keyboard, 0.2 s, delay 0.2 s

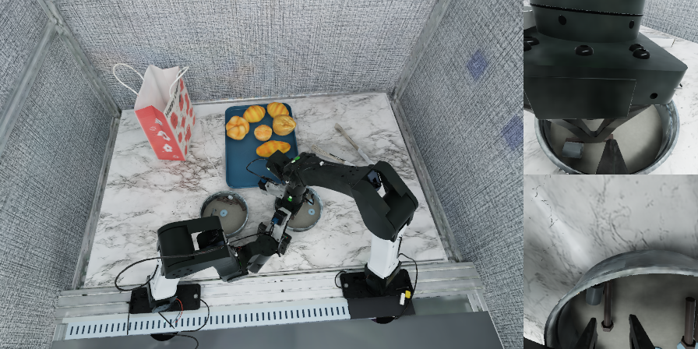R 66 902 387, -9 99 -8, 51 12 85, 26. L 58 884 342, 57 29 77, 81 -3 -59, 0. Camera 935, -2 87 50, 100 2 0

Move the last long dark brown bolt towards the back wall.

R> d1 f6 s2 k1 l1 x1
